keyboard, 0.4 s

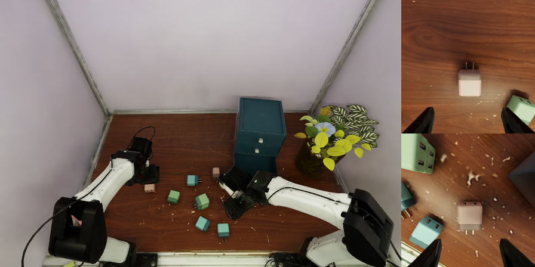R 133 810 306, -13 98 16, 79 0 61, 68. L -224 799 409, -5 97 24, 99 2 10, 77. Camera 893, 0 78 63, 100 0 0

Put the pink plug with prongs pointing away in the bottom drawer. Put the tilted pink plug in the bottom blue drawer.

L> a1
